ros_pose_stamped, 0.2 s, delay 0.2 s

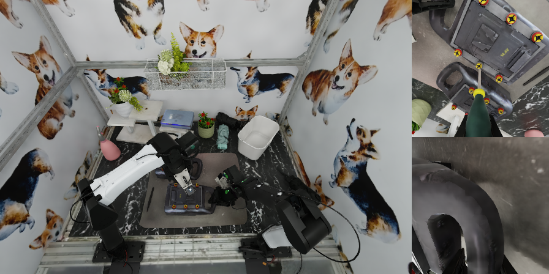R 185 -91 39, -3 66 -75, 1 -75 -66, 32. L 236 40 214, 16 -5 -99, -48 87 -12, 19. Camera -127 -58 880, 65 -1 -76, -2 -100 -1
right_pose: {position: {x: 0.1852, y: -0.0914, z: 0.0388}, orientation: {x: -0.935, y: -0.008, z: 0.011, w: 0.355}}
right_gripper: {position: 0.0320}
left_pose: {position: {x: 0.2362, y: 0.0403, z: 0.2137}, orientation: {x: -0.252, y: 0.964, z: -0.042, w: 0.069}}
left_gripper: {position: 0.0187}

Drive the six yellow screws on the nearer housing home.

right_pose: {position: {x: 0.1852, y: -0.0914, z: 0.0389}, orientation: {x: -0.935, y: -0.008, z: 0.011, w: 0.355}}
right_gripper: {position: 0.0000}
left_pose: {position: {x: 0.2298, y: 0.0664, z: 0.2280}, orientation: {x: -0.261, y: 0.961, z: -0.069, w: 0.061}}
left_gripper: {position: 0.0001}
